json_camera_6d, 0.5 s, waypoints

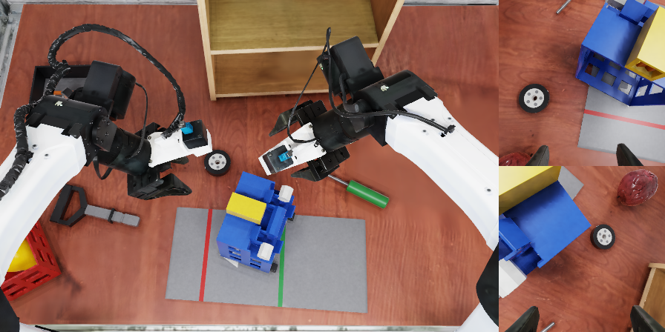R 62 -22 767, -58 29 76, -46 -89 -1, 73. L -109 14 756, 60 30 74, 14 88 -46, 53. Camera 855, 0 -37 -93
{"right": {"position": [0.062, -0.022, 0.767], "rotation": [-0.675, 0.356, -0.647, -0.459, -0.888, -0.010], "gripper": 0.073}, "left": {"position": [-0.109, 0.014, 0.756], "rotation": [0.789, -0.379, -0.484, 0.137, 0.876, -0.462], "gripper": 0.053}}

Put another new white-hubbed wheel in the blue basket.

{"right": {"position": [0.016, -0.030, 0.825], "rotation": [-0.685, 0.073, -0.725, -0.334, -0.916, 0.224], "gripper": 0.074}, "left": {"position": [-0.080, 0.034, 0.726], "rotation": [0.701, -0.218, -0.679, -0.143, 0.889, -0.434], "gripper": 0.052}}
